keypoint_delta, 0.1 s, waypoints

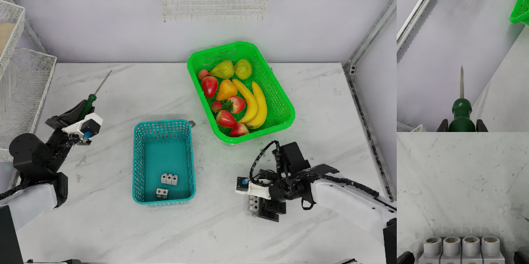R 175 781 201, -41 91 4, 14 2 99, 88. L -288 589 392, 35 2 94, 54 81 -22, 22. Camera 799, 1 88 48, 100 -1 0

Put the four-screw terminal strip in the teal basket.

R500500500505501540493499460 L512501493488482506512518496
